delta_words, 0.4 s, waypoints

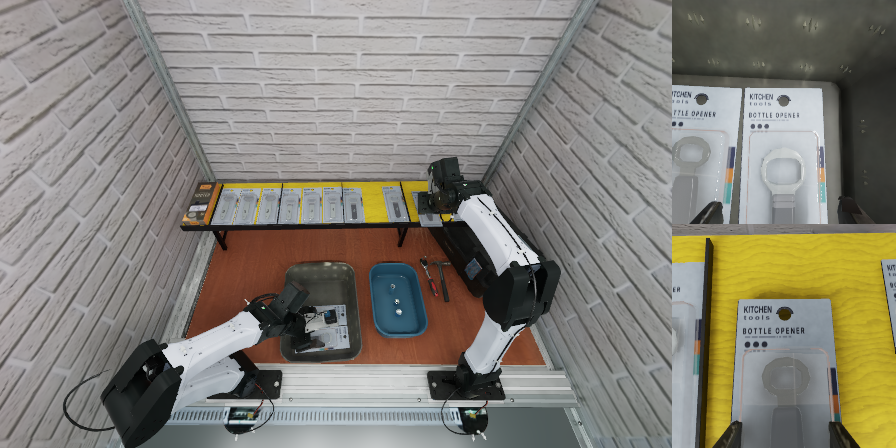R 301 643 595, 3 80 59, 100 -4 0, 49. L -42 829 252, 58 81 5, 9 -1 -100, 60. Camera 886, 1 78 63, 100 -1 0

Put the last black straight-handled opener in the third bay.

R left 8 up 9 away 30 tipaway 4 ccw 2 tipleft 2 close 4 L right 0 close 1
